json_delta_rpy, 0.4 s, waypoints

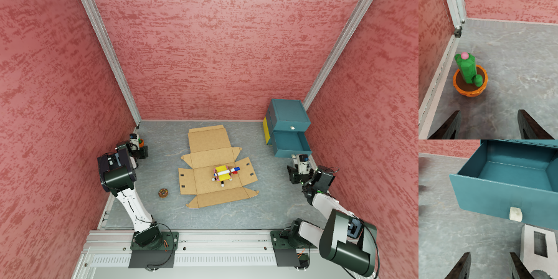R 312 -364 109, 88 11 -46, 16 -99 7, 40. L 480 476 45, 85 2 -52, 5 -100 4, 66. Camera -130 85 869, 64 -2 -77, -1 -100 2

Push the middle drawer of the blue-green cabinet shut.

{"right": {"position": {"x": 35.1, "y": -22.7, "z": 10.7}, "rotation": {"roll": 4.8, "pitch": -9.2, "yaw": -13.2}, "grip": 0.43}, "left": {"position": {"x": 26.8, "y": 29.7, "z": 19.1}, "rotation": {"roll": 2.2, "pitch": -3.7, "yaw": -0.5}, "grip": 0.71}}
